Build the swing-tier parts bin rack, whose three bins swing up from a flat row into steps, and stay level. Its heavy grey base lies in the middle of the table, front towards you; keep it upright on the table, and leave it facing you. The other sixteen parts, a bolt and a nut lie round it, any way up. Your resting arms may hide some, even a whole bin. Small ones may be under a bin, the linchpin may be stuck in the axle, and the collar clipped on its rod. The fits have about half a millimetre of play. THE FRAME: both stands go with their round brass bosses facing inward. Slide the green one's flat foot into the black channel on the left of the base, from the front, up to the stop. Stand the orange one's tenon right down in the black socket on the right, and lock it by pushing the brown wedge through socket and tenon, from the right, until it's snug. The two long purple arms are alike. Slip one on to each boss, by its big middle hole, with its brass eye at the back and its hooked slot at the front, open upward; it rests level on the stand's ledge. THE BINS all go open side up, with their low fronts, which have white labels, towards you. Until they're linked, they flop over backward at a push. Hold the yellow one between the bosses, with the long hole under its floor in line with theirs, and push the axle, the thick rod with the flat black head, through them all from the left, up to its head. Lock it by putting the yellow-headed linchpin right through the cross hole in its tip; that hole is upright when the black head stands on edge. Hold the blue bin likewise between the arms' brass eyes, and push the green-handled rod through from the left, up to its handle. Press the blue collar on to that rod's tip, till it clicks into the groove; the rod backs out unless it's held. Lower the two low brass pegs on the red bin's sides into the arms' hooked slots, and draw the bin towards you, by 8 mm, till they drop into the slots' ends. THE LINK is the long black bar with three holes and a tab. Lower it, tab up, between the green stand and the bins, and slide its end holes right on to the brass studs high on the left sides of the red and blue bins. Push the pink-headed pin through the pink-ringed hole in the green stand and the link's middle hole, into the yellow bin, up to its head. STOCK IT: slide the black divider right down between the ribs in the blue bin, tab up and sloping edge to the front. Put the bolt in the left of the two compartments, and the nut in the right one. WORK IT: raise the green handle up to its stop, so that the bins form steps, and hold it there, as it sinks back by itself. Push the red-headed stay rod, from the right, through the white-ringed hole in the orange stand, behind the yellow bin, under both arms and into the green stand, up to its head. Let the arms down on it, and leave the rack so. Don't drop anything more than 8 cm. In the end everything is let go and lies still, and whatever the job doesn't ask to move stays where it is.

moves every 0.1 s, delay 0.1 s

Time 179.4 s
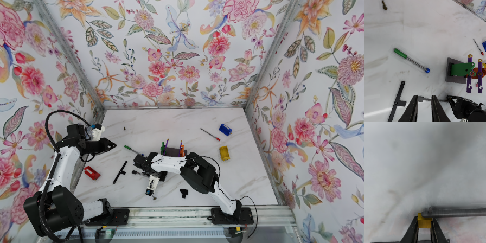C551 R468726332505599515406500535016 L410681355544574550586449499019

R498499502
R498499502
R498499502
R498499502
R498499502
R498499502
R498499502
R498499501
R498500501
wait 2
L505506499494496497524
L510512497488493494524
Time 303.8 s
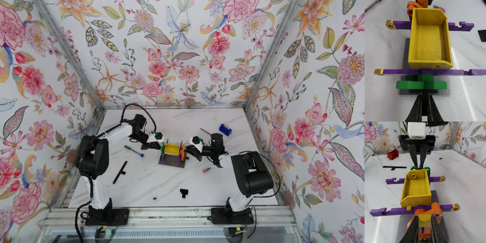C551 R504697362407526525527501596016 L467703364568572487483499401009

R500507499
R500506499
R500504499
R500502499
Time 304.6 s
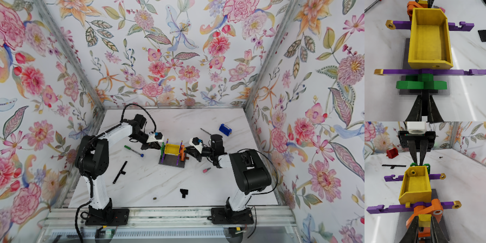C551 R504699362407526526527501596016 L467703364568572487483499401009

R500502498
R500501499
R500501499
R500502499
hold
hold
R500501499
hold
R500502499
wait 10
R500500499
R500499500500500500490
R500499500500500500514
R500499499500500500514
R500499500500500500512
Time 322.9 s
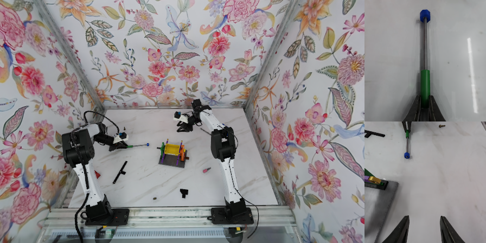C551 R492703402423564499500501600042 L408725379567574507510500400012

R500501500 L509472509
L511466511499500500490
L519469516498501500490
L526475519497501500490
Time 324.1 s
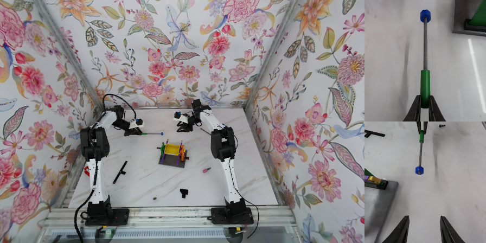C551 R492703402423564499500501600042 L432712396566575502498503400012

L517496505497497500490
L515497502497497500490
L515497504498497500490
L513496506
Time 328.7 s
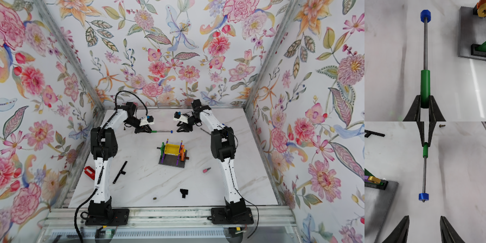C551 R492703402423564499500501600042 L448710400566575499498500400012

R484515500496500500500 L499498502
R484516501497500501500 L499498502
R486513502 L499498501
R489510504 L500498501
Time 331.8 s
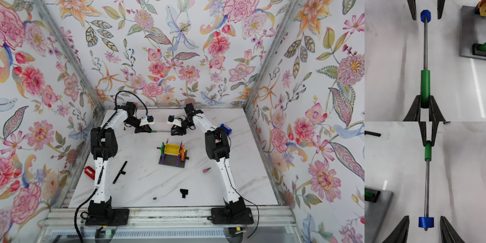C551 R482712402423564496499504600042 L448710400565576500499501400012

R500499501500500500460
R500499500500500500460
R500499501500500500479
R500499500500500500483
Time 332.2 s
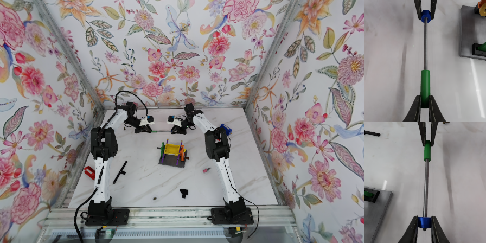C551 R482712402423564497499504600018 L448710400565576499499500400012

R500499500500500500483
R500499500500500500483
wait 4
R503499501
R505499502
R506499502
R507499501
R507499500
R508500500
R510500500
R511500500
R512500500
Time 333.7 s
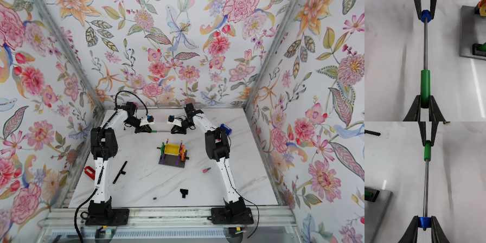C551 R482712402423564497499504600018 L448710400565576500499501400012

R515500500
R517500499
R517500499
R519500500
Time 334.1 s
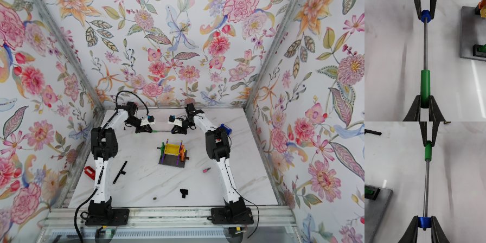C551 R483712402422563496498503600018 L449710400565576500498501400012

R521500501 L498499499
R521500501 L498499499
R523500501499502498490 L497499499
R525500501499503497490 L497499499
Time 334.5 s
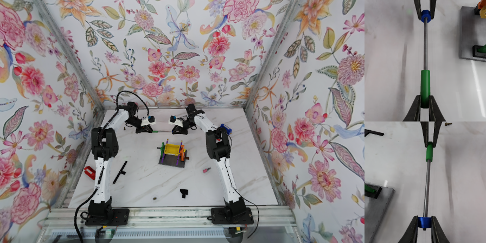C551 R484712401421562495496503600018 L449710400565576499498501400012

R526500502499503497490 L496499500
R525499502500503496490 L496498500
R524498504501503496490 L495498501
R523498504501503496490 L494498502
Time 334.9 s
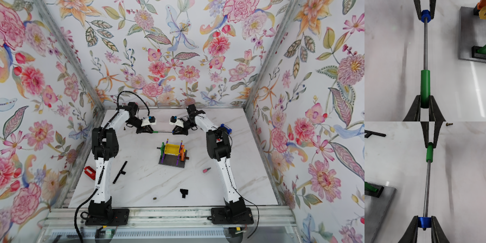C551 R484712401421561494496505600018 L450711399565576498497500400012

R523498504501503496490 L494498502
R523498504501503496490 L494498502
R523498504501503496490 L493498502
R522498504501503496490 L493498502
R522498504501503496490 L493498502
R521498505501503496490 L493498502
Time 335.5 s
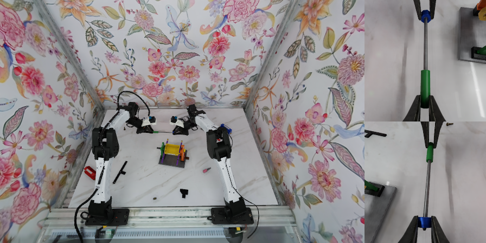C551 R485712400421561494496505600018 L451711399565576498497500400012

R519498505501503496490 L491498503
R519498505501503496490 L491498502
R520497505501504495490 L491498503
R521497505501505495490 L491498502
R521496505501506494490 L491498503
R521496505501507494490 L490498503
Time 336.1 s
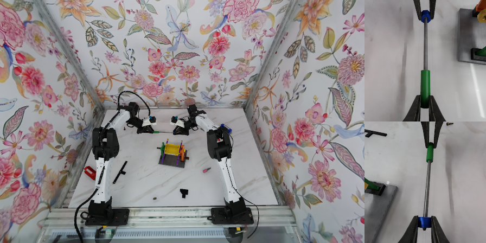C551 R485712400421561494496505600018 L451710399565576498497500400012

R520497506501507493490 L488498503
R520497507500508493490 L488499504
R520499507500508493490 L487499504
R520498507500508493490 L487499504
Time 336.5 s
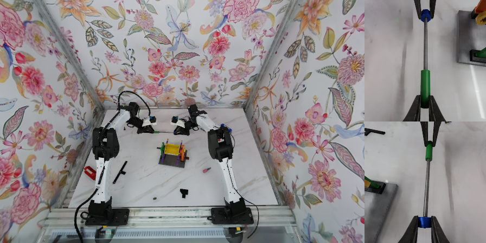C551 R488712400423564497500504600018 L451710399566575498497500400012

R513494505501507495490 L492499502
R502486502502504497490 L497501500
R496481502503502500490 L499503499
R494479503504501501490 L499504499
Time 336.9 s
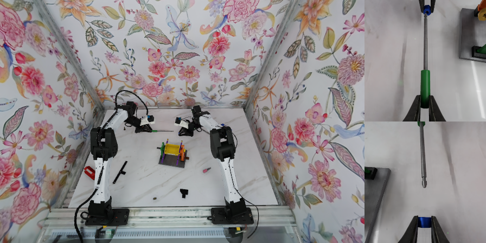C551 R495717401428570500508508599018 L448709400566575500499501400012

R493479502504500502490 L499504499
R492479502504500502490 L499504499
R492479502504500503490 L499504499
R492479502504500503490 L499504499
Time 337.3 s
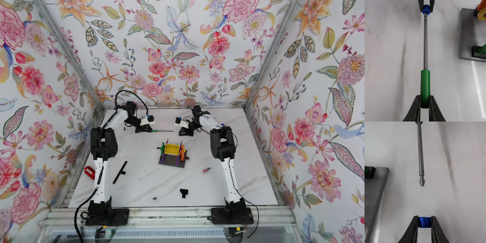C551 R495717402429571501509508599018 L448709400566575500499501400012

R493478502504500503490 L499504499
R492479501504499503490 L500504499
R492479501504499503490 L499504499
R492479501504499503490 L499504499
R492479501504499503490 L499504499
R492479501504499503490 L499504499
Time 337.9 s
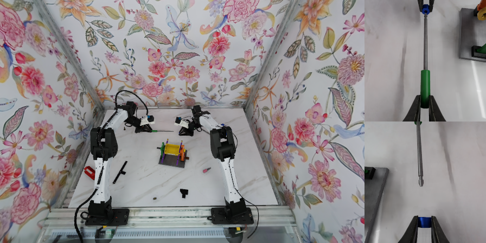C551 R495717402429571501509508599018 L448709400566575500499501400012

R493481502504499503490 L500504500
R494487501503499503490 L500504500
R494494500 L499504500
R495498499 L500504500
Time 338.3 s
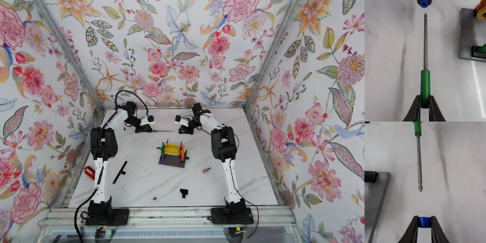C551 R495712403429570504509504599018 L448709400566575500498501400012

R495499498 L500504500
R495499498 L500504500
R495499498 L499504500
R495499498 L500504500
R495499498 L500504500
R495499498 L500504500
R495499498 L500504500
R495499498 L500504500
R496499498 L500504500
R497500498 L500503500
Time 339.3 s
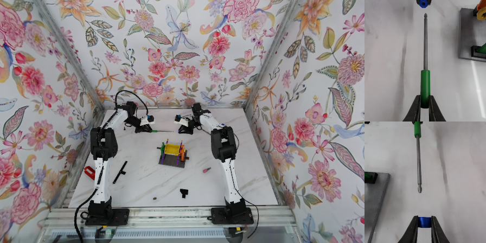C551 R494712403428569504509504600018 L448709400566575500498501400012

R498500499 L500503500
L500503500
L499503500
L500503500
R514502498501502501490 L486500500
R529503497502505501490 L472496500
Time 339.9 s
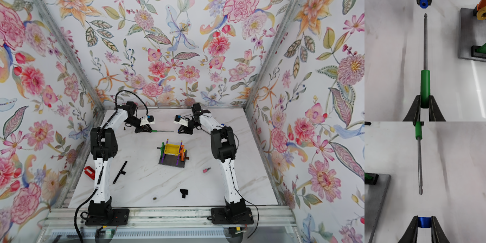C551 R494712402428569504509504600018 L448709400566575500498501400012

R537503497502506502490 L465494501
R543499500505507502490 L464491492499503500490
R545499500507507503490 L469492480498507501490
R537500496507505502490 L479495474496509501490
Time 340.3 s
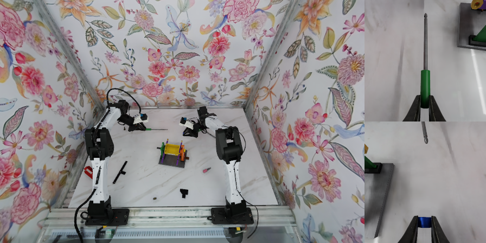C551 R504714398427568507515506599018 L438705400565576501499503400012

R533502493508505502490 L492493465497511500490
R530502493508504502490 L500490461498512500490
R529503491507504502490 L504488460499512500490
R523501498507503502490 L505486472501509501490
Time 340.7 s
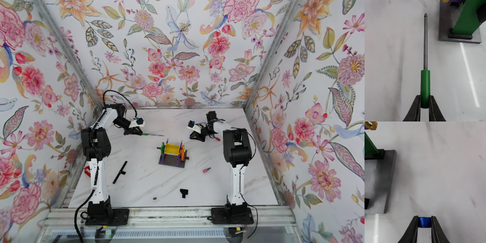C551 R515715394427567514522503598018 L434705390565575492489499401012

R517505499506502501490 L504490484502506501490
R512508500505501501490 L502495491501503501490
R511511498504501501490 L502498494
R511510499504501501490 L502499495
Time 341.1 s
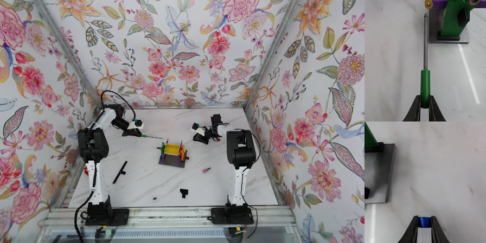C551 R520717392426565518524501597018 L434703386565575490485501401012

R510508500504501500490 L502497496
R509506501504500500490 L502497496
R509505501504500500490 L502497496
R510506500503501500490 L502497496
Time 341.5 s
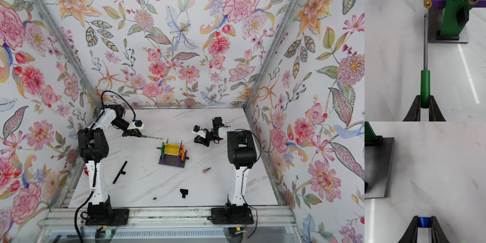C551 R521719390426565519525500597018 L434703386565575490484500401012

R510507499 L502497496
R508504500 L502497497
R506501502 L502497497
R505500503 L502496497
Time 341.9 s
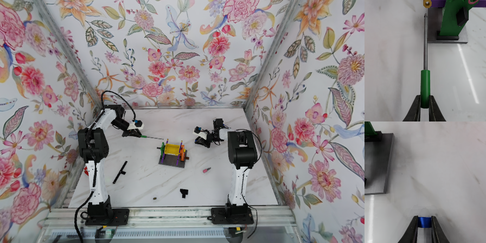C551 R523721390426564520526499597018 L434703386565575490484500401012

R505500502 L502496497
R505501502 L502496497
R505501501 L502496497
R505501501 L502496497
R505501501 L502497497
R505501501 L502498497
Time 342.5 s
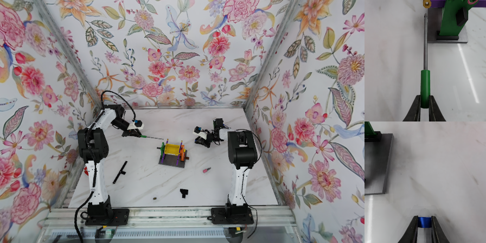C551 R523721390426564521526499597018 L434702385565576490484501401012

R505501501 L501500498
R505501501
R505501501
R505501501
R504501501
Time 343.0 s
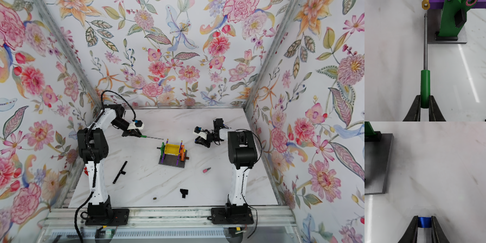C551 R523721390426564521526498596018 L435702385564576490484501401012

R503501500
hold
hold
hold
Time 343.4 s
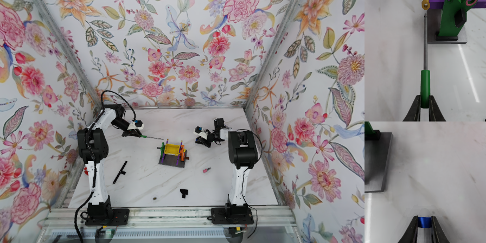C551 R524721391426564522526497596018 L435702385564576490484501401012

R500504499
R500506499
R500509500
R500510500
R500512500
R500515499
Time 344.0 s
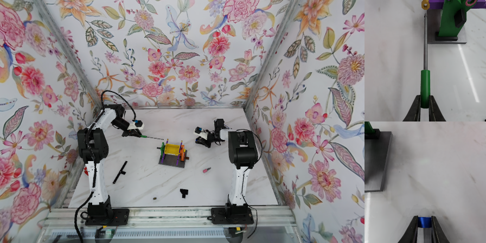C551 R524721391426564523526496596018 L435702385564576490483501401012

R500515499
R500514499
R500514498
R500514497
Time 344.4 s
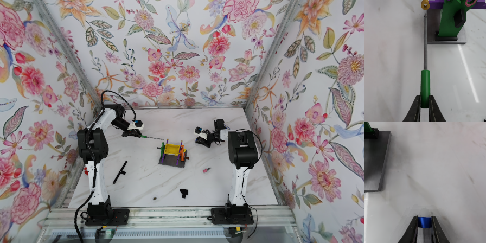C551 R524721391426563524526494596018 L435702385564576490483501401012

R500514497497500500490
R500515497497500500490
R500514497497500500490
R500514497497500500490
R500514497496500500490
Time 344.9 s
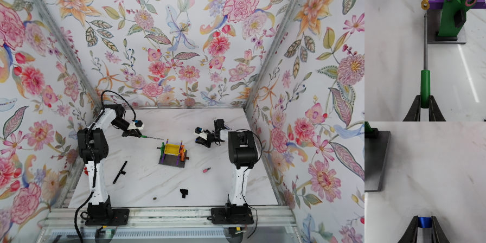C551 R524721391426563524526494596018 L435702385564576490483501401012

R500514497496500500490
R500514497496500500490
R500514497496500500490
R500514497496500500490
R500514497496500500490
R500512498497500500490
R500507499
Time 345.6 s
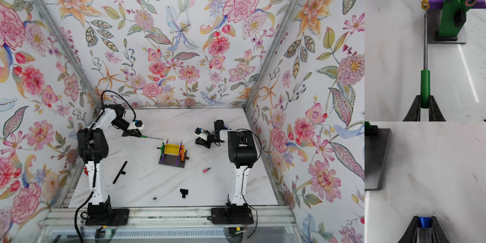C551 R524724390426563522526496597018 L435702385564576490483501401012

hold
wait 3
R500501500
R500501499500500500516
R500501499500500500516
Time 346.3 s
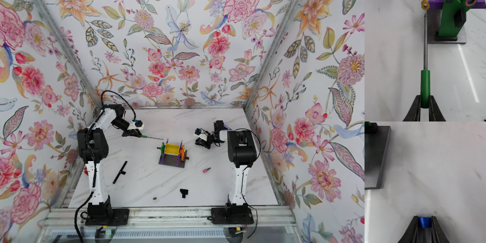C551 R524725390426564522526497597019 L435702385564576490483501401012

R500501499499500500514
hold
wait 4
R503497498
R506493498
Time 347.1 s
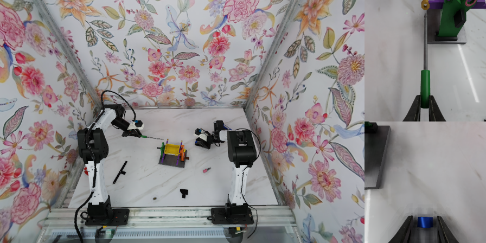C551 R524725390426564522526497597033 L435702385564576490483501401012

R510486497
R513479498
R515471502500503498500
R516464506499505497500
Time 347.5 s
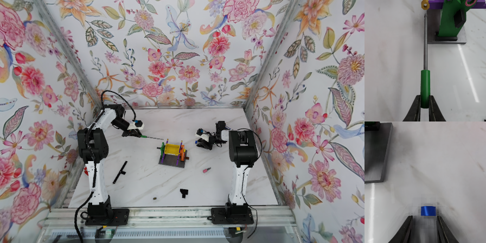C551 R526726389426564520526501596033 L435702385564576490483501401012

R510464514497510494500
R507470520494514491500
R506478523491519489500
R507481525489522488500
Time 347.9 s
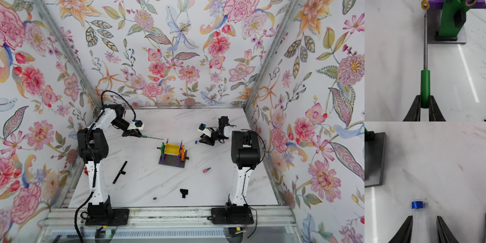C551 R531718393430568524535503594033 L435702385564576490483501401012

R506481524489524488500
R507480525490526488500
R509481524491528489500
R510480523492529490500
